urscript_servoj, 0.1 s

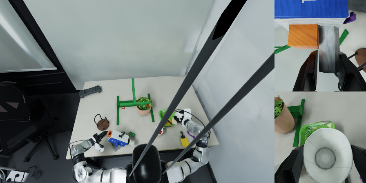R joints -37 -72 -14 5 93 77 -18, 344 -276 198, 78 12 -62, 5 -99 -13, 66. L joints -11 80 7 26 64 -72 24, 278 254 138, 64 -66 -39, -5 47 -88, 24. Camera -59 41 1023, 62 -3 -78, -6 -100 -1
servoj([-0.6544, -1.2525, -0.2462, 0.0843, 1.6162, 1.3360, -0.3087]) # right
rq_move(49) # right
servoj([-0.1934, 1.3906, 0.1183, 0.4616, 1.1149, -1.2617, 0.4254]) # left
rq_move(181) # left

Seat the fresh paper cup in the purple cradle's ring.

servoj([-0.6142, -1.3052, -0.2659, 0.1831, 1.5066, 1.3071, -0.1494]) # right
rq_move(57) # right
rq_move(255) # left
